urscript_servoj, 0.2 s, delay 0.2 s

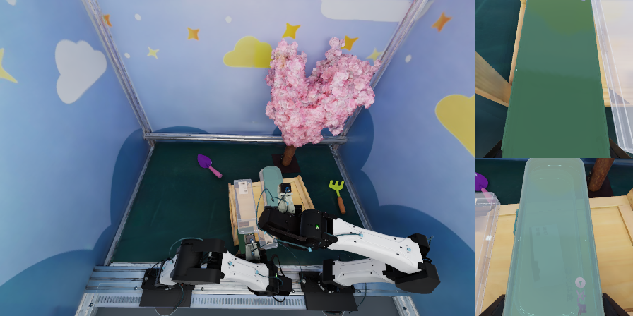R joints 74 72 72 -69 47 61, 186 -98 262, 77 3 -64, 6 -100 1, 75. L joints -94 116 72 -62 -45 -113, 97 -2 48, 73 14 -67, 19 -98 0, 70. Camera -123 57 899, 64 -1 -77, 1 -100 2
servoj([1.2834, 1.2498, 1.2631, -1.2126, 0.8118, 1.0576]) # right
rq_move(47) # right
servoj([-1.6463, 2.0274, 1.2534, -1.0883, -0.7904, -1.9636]) # left
rq_move(61) # left

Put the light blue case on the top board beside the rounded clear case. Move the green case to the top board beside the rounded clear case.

servoj([1.2987, 1.2590, 1.2905, -1.2212, 0.8519, 1.0708]) # right
rq_move(87) # right
servoj([-1.6531, 2.0418, 1.2748, -1.1250, -0.8169, -1.9872]) # left
rq_move(103) # left
